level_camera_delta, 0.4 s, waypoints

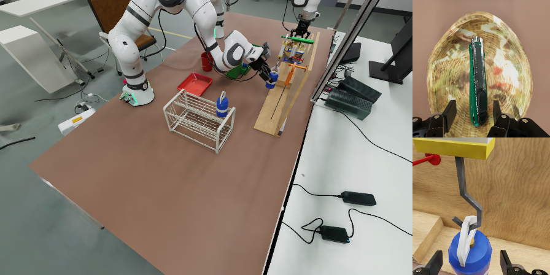R 385 609 887, 78 61 -17, -20 -1 -98, 82. L 711 657 1414, -1 100 0, 89 1 -45, 54. Camera 757, -1 80 59, 100 1 0

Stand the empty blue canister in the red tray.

R503502500500500500496 L500500500500500500499
